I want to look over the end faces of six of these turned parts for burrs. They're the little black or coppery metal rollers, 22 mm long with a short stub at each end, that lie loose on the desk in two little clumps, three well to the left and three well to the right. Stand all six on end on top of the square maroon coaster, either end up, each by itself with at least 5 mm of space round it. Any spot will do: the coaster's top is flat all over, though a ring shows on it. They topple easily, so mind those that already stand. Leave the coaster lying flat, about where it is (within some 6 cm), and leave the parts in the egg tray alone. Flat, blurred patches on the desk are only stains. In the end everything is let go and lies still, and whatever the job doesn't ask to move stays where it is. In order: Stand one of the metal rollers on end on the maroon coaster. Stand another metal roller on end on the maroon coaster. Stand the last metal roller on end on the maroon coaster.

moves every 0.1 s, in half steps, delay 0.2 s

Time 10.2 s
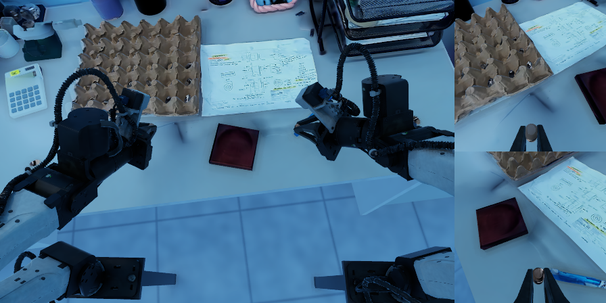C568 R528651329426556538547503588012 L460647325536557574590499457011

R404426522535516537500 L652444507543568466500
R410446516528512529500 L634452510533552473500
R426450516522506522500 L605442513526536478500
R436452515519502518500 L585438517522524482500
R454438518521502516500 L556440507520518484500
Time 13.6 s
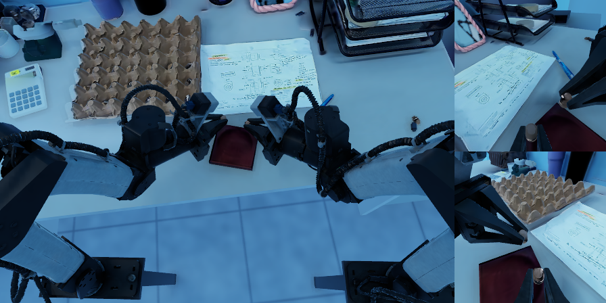C568 R503652332419531550552497586012 L496653330575530558562497422011

R512548495 L489546493
R513542493 L489542491496496502500
R511542493496502498500 L487540491
R513540491494502495500 L487536489496496504500
R513538491494502495500 L487536489496496504500
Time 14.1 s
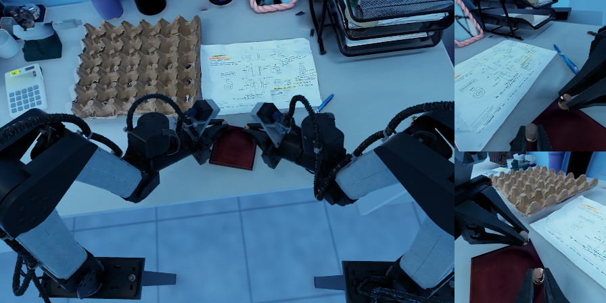C568 R503657332419530550552497585011 L496658330575530559562498421011

R513536491494502495500 L487534489494496503500
R515536491492502495500 L485534489494496503500
R515536491492502495500 L485532489494496503500
R515534491492502495500 L485532489494496503500
R513534491492500495516 L485532489494496503516
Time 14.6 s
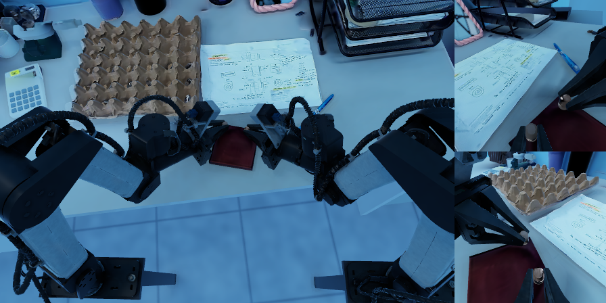C568 R503658332419530550552497585011 L496659330575530559562498421011

R513534491492500495516 L485532489494496503516
R511530491494500495511 L487528491494496503510
R508518495 L492514497
R504506500 L496502502
R502498504
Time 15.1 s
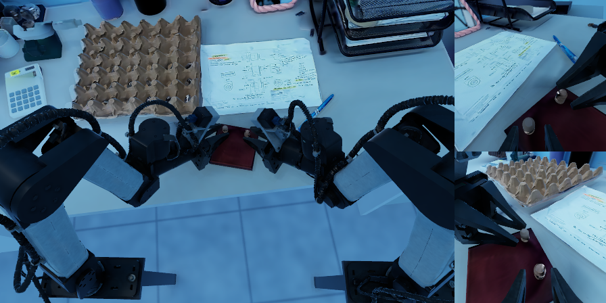C568 R504662331420534549552498586026 L495663328575533558562497422026

R515492491498500498500 L485496485496502504500
R528488478492498495500 L473492469492504505500
R561478469487500489500 L440480453485508511500
R583464467485502487500 L414468446483512515500
R593474472480506478500 L406476446478514520500
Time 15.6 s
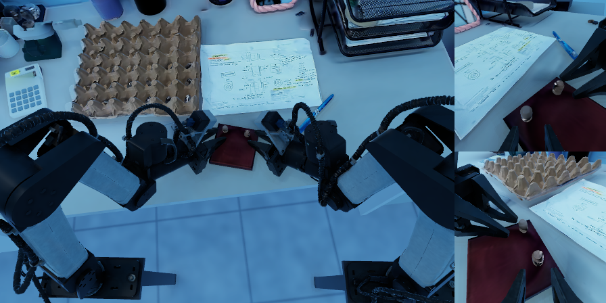C568 R508663330421536550553499585027 L492663326574535558563496422026

R593502472469508467500 L415502438470518525500
R589526470459508460500 L424528433461520531500
R589534470456510458500 L426534431457520530500
R590524478454510458500 L425520439459520531500
R594514482454512458500 L426504445463522529500
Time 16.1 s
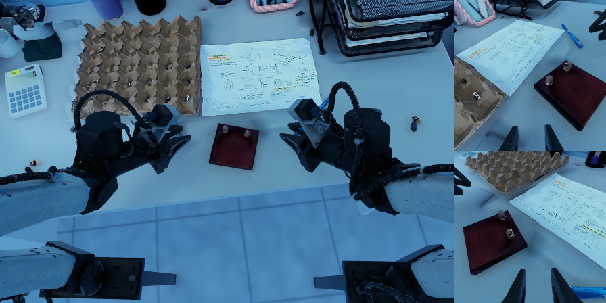C568 R527655329431548555562499578027 L472656322568546557565499424026

R606510483450516453500 L421498443463522533500
R615512476444518451500 L415500434459522535500
R625510471436520446500 L402498427452522542500
R633510468428520446500 L386496424448522548500
R642516464417522443500 L360500423440520561500
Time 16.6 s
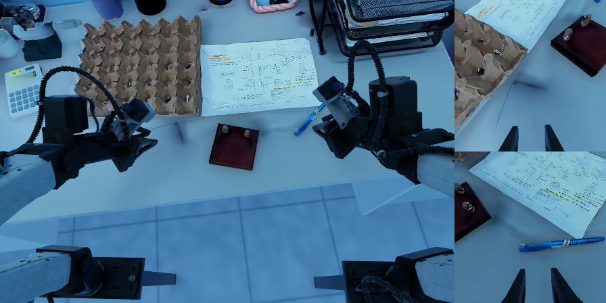C568 R547654333453573550572500569027 L453657320556569546563501422026

R646520457407524442500 L343508418432518568500
R643514450402524445500 L332506419427516576500
R641506446400526447500 L328500425427512578500
R631502445400524453500 L325498430429510582500
R623498445397524457500 L323496434430508584500
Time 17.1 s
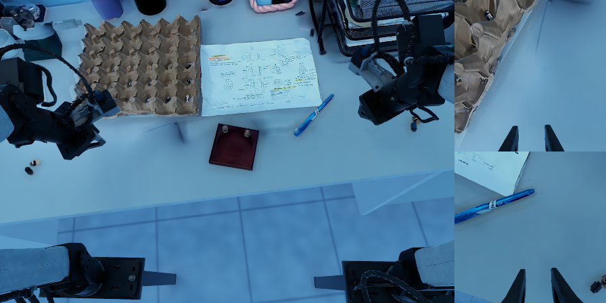C568 R574656341487597522585499553027 L422658318522595524560506420026

R613504450407520466500 L333504441435508577500
R604504455416518473500 L342508448440506571500
R586508457441510485500 L378514453456506542500
R567510468462504493500 L411516464472506518500
R542502454472500498500 L444510469484504505500
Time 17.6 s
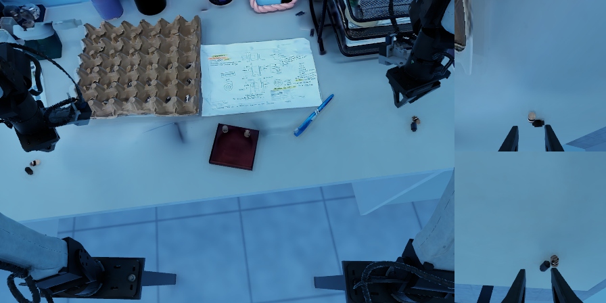C568 R599663348508598482592499538027 L389664314476597493556508417026

R524498454476498500500 L466510471488502499500
R508492455476498502500 L488504473486502497500
R502492458476496502500 L498502472486502495500
R498492458476496502500 L505500468484502495500
R498490458478496502500 L507500468484502495500
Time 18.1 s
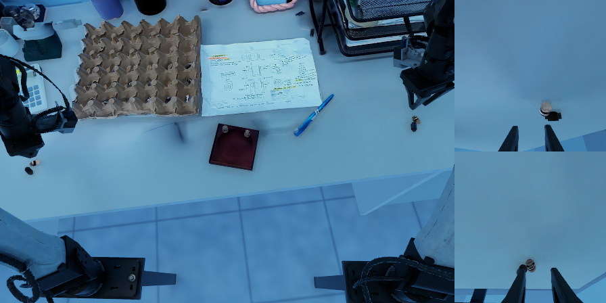C568 R607667347510597477594499535027 L378667312470595489556509418026

R498486460478498502500 L507500466484502495500
R498486460480498502500 L507498466484502495500
R498486460480498502500 L507498466484502495500
R496486457480498502500 L509500469484500495500
R495488461482498502500 L510500473486500495500
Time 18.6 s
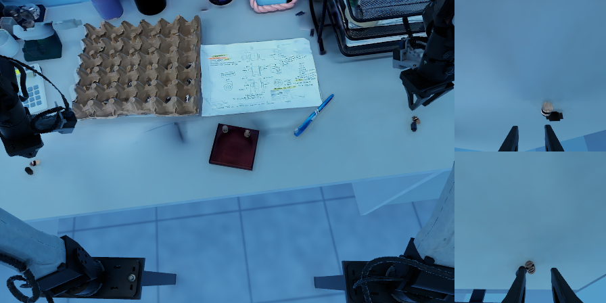C568 R607667347510597476593499535027 L377667312470595489555508417026

R497490470484500503500 L510500479488500495500
R496492476488500501500 L507498487492500495500
R497496484492500501500 L503498492
R497498490
R499500494 L498498504
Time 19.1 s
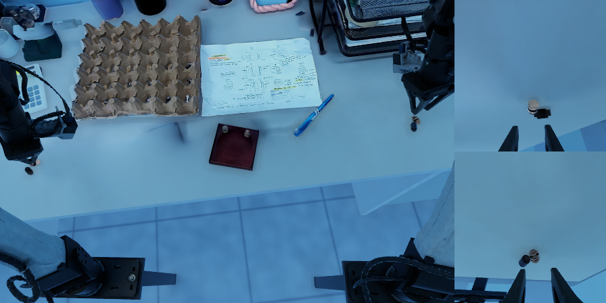C568 R607666343510595469593502536027 L379667308472594483555501417026

L497498506
L499498508
L499498508
L497496508
L499498506
L500498504
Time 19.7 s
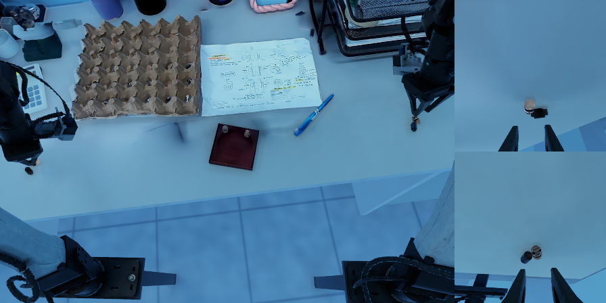C568 R607665342510594468593503536027 L379667307472594482555500417026

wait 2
R500508502 L500506504502500500500
R500514504502500500500 L499510506504500502500
R501522506 L499520506
R501530506 L497528506
R501528510 L500528504
R501528512506500499500 L502532500
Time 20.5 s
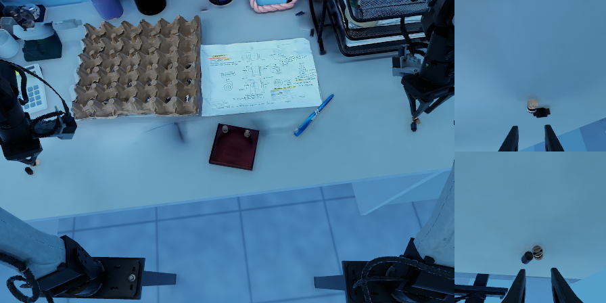C568 R607666341509594466593504536027 L378667308472594483555501417026

R503526514508500499500 L502530498
R503524514508500499500 L502528498
R503522514508500499500 L502528498
R503522514506500499500 L502528498
R503522512 L502528498
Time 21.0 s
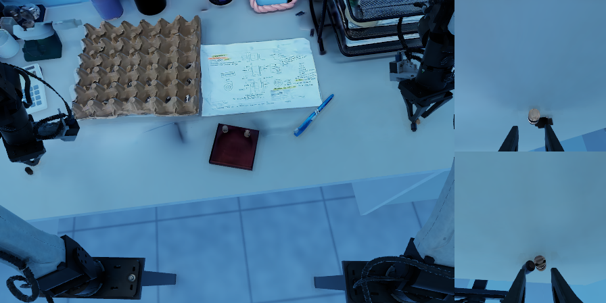C568 R606670340509593466593504536027 L378670308472594483555502417026

R503520512 L502526496
R501520512 L502522496500500500500
R501518512 L502520496
R503516512 L502518498
R501514512 L502516498
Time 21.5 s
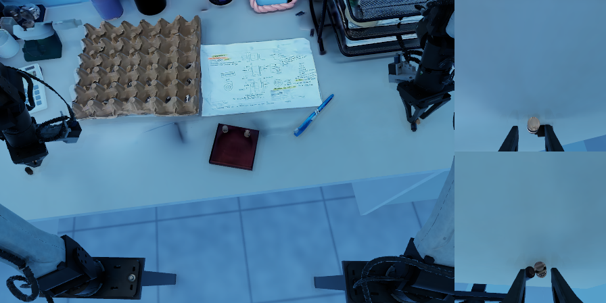C568 R606671340509593466593504536027 L378672308472594483555501417026

R501512512 L502514498
R501512510 L502512498
R501512510 L502512498
R501510510 L502508498
R501506508 L500504500
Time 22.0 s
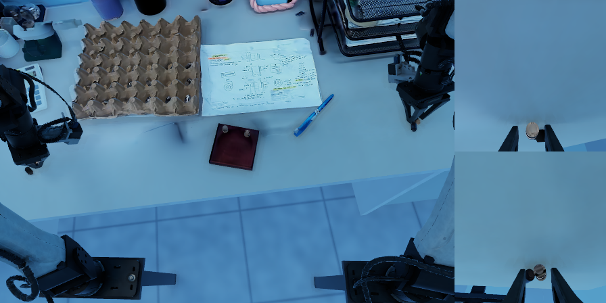C568 R607672341509594466593504536027 L379674307472594483555501417026

R501504506
R502502504
R502502504
R502502504502500500481 L500502500500500500481
R502502504502500500481 L500502500500500500481
R500502504500500500491 L500502502500500500492
